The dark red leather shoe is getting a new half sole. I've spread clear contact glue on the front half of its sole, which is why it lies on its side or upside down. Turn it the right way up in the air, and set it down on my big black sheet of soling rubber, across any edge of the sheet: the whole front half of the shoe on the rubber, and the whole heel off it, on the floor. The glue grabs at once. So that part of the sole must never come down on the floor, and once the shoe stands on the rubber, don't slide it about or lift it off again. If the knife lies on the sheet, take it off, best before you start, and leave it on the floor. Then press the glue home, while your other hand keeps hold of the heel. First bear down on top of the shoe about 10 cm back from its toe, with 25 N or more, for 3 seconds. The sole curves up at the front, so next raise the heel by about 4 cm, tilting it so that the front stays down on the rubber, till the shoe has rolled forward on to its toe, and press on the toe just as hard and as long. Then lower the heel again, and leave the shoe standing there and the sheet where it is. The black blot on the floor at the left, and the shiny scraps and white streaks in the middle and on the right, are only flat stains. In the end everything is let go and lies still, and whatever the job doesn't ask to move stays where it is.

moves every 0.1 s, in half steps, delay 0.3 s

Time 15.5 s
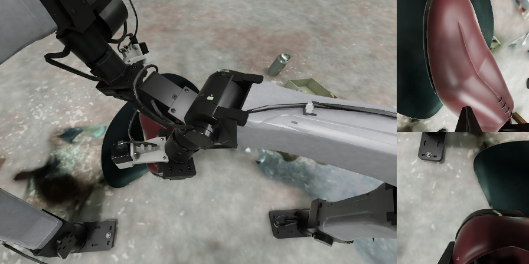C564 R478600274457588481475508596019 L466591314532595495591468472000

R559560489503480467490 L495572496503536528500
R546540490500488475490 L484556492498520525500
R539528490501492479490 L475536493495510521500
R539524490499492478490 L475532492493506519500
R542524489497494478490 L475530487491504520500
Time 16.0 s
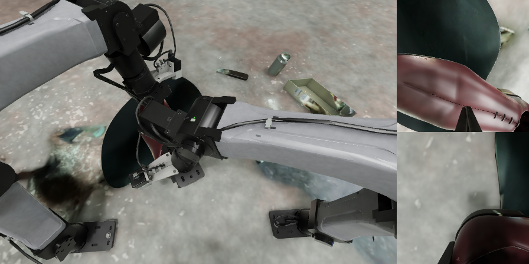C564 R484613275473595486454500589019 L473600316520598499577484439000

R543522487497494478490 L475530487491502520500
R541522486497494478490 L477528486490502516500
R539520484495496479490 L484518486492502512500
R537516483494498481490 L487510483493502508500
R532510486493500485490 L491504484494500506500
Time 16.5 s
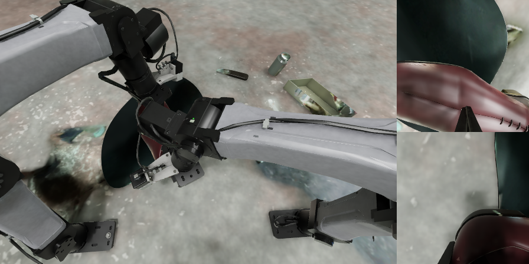C564 R484614276473596488453498588019 L472603317516599500576488436000

R523504489495500490490 L494502487494500504500
R515502493496500492490 L497500490
R508500496 L499500496
R503500497
hold
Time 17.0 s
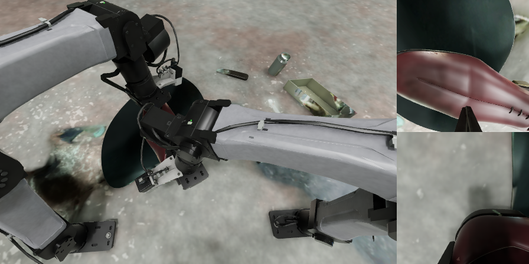C564 R487616274480597486451503587019 L471605316512599497576489436000

hold
R497498501
R497498501
R497498501
hold
R497498501
R497498501
R497498501
R499502496494502492490 L508508503503496497500
R501508490489502482490 L512516502504494495500
R499518491491502484490 L517532500504494495500
R498522495494502492490 L519542500506492496500
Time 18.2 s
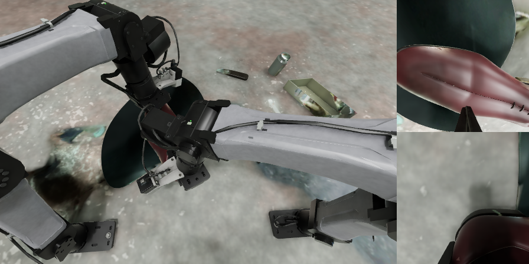C564 R489616273483597485451505587019 L470605315511599496576489436000

R499518496 L521542505508494494500
R501520498 L519540511509494493500
R503526497497504497490 L518538515511496493500
R503530497 L516538516509496493500
R501528498 L514538513508496494500
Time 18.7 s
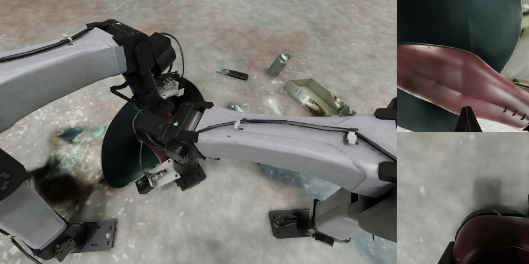C564 R488620273490598482451511586019 L472612312509599493577489437000

R498524499 L513538513508496494500
R496520499 L511536510506496496500
R496518499 L511532510506498496500
R499516497 L509530510503498497500
R499514497 L506530506
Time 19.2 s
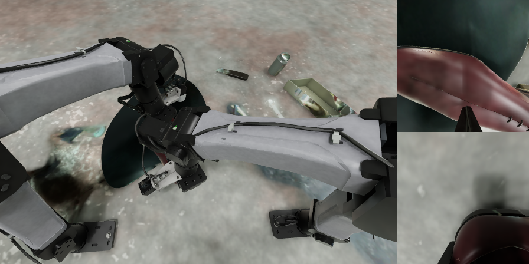C564 R489624272492598481451513586019 L473619312510599495578489438000

R499512497 L504530501500498500500
R499512497 L501528498
R499512497 L498534493495498502500
R499512497 L498544489492498504500
R499512497 L488570473484500509500
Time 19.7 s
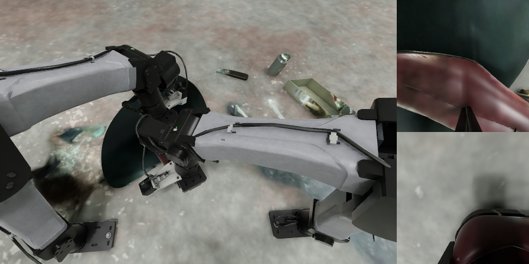C564 R489624272492598481451513586019 L473623312510599495577489438000

R498510499 L481598457476500515500
R499506502 L468628434465500522500
R499506502 L457658411454502531500
R499506502 L445672394448502535500
R498506499 L437686377440502539500
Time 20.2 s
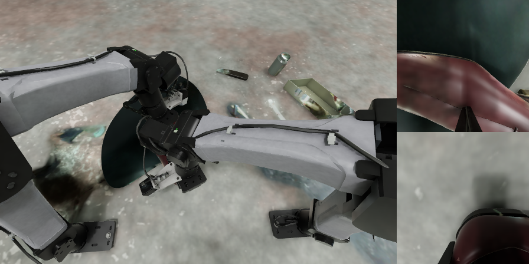C564 R489625272491598481452513587018 L474623312510599495577489438000

R498506499 L437686377440502539500
R498506499 L437684377442502539500
R498506499 L437684377443502537500
R498506499 L437684377445502536500
R498506499 L437684377445502536500
R498506499 L437684377445502536500
R498506499 L437682377445502536500
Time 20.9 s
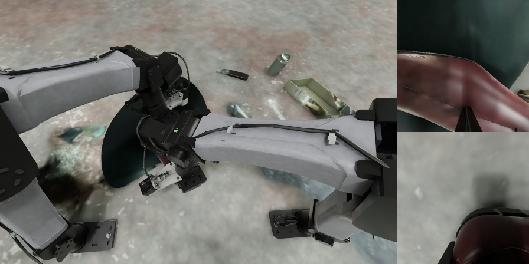C564 R489625272491598481452513587018 L474623312509599493577489438000

R498506499 L437682377445502536500
R497506501 L437682377445502536500
R498506499 L437682377445502536500
R498506499 L437682377445502536500
R498506499 L437682377445502536500
R498506499 L437682377445502536500
R498506499 L437682377445502536500
R498506499 L437684377445502536500
R498506499 L437682377445502536500
R498506499 L437682377445502536500
R498506499 L437682377445502536500
R498506499 L437682377445502536500
R498506499 L437682377445502536500
R498506499 L437682377445502536500
R498506499 L437682377445502536500
R498506499 L437682377445502536500
R498506499 L437682377445502536500
R498506499 L437682377445502536500
R498506499 L437682377445502536500
R498506499 L437682377445502536500
R498506499 L437682377445502536500
R498506499 L437682377445502536500
R498506499 L437682377445502536500
R498506499 L452646407459502528500
R498506499 L468610438473500518500
R498506499 L480574461484500509500
R498506499 L491540484495498502500
R498506499 L496516499501498498500
R498506499 L502496511508496494500
R498506499 L494484511503498497500
R498506499 L487468514
R498506499 L474462546
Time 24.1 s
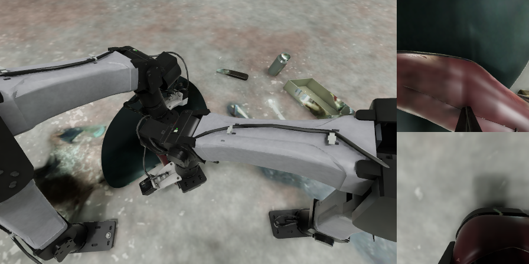C564 R489625272491598481453513587018 L474623312510599495577489438000

R498506499 L466460575503502497500
R498506499 L455482593503500497500
R497506501 L452510585
R497506501 L465524547
R498506499 L479522524496502501500
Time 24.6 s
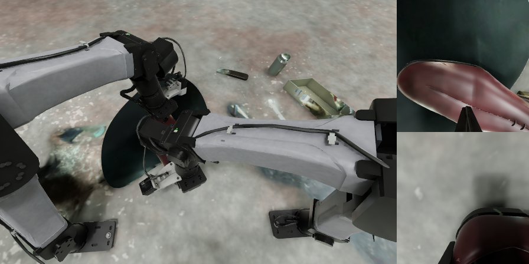C564 R489625272491598481453513587018 L474618318512599498577489437000

R498506499 L489510507
R498506499 L492498506
R497506501 L494498504
R497506501 L494498506
R498506499 L494496506
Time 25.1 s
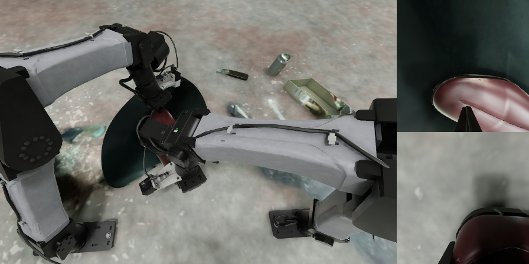C564 R489625272491598481453513587018 L468622329511599497578489439000

R498506499 L494498506
R497506501 L494498504
R498506499 L495498502
R498506499 L497498503
R498506499
R498506499
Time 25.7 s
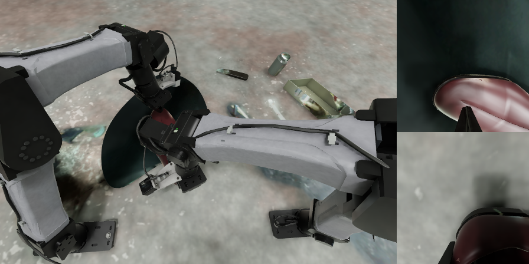C564 R489625272491598481453513587018 L468621329511599497578489438000

R498506499
R497506501
R497506501
R498506499
R498506499 L502510501501500496500
R497506501 L501520503502500494500
R498506499 L502528501
R498506499 L502530501
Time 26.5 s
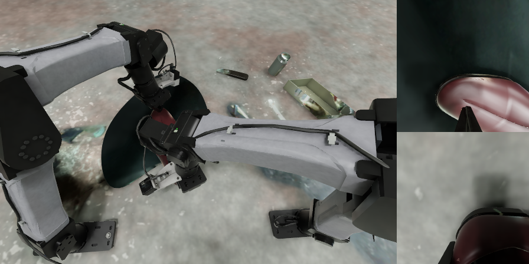C564 R489625272491598481453513587018 L467621330512599497578489438000

R498504499 L503528503503500499500
R497502501 L503524503
R497500501 L502528501500500500500
R496498501 L498534493497500503500
R496500501 L496542488494502506500
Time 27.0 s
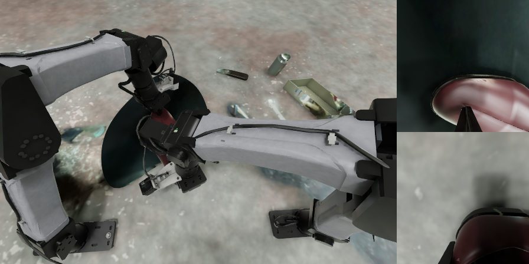C564 R489625272491598481453513587018 L467624328512599495578487439000

R496498501 L492552480489502509500
L488560475486502510500
L485568469483502511500
R497496501497500501490 L485572469483502511500
R498494499494500498490 L484574467481502512500
R500488500491500497490 L482580466481502512500
R503482499485500495490 L482588466480502514500
R502474501480500491490 L479596463478502516500
R506468502477498488490 L474604459475502517500
R508466503478496484490 L469608454473502518500
